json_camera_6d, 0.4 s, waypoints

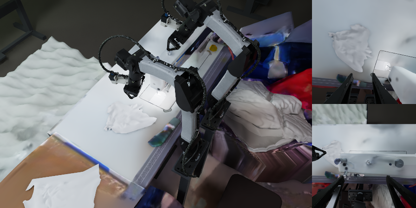R 82 -276 1207, -42 35 84, 51 -68 53, 93. L -105 -49 1219, -15 49 86, 32 -80 51, 42. Camera 1097, 0 -61 -79
{"right": {"position": [0.082, -0.276, 1.207], "rotation": [-0.754, -0.647, -0.110, 0.505, -0.679, 0.533], "gripper": 0.093}, "left": {"position": [-0.105, -0.049, 1.219], "rotation": [-0.936, -0.351, 0.033, 0.317, -0.798, 0.512], "gripper": 0.042}}

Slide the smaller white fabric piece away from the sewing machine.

{"right": {"position": [0.082, -0.276, 1.207], "rotation": [-0.754, -0.647, -0.110, 0.505, -0.679, 0.533], "gripper": 0.093}, "left": {"position": [-0.117, -0.033, 1.326], "rotation": [-0.973, -0.224, 0.058, 0.220, -0.819, 0.530], "gripper": 0.042}}
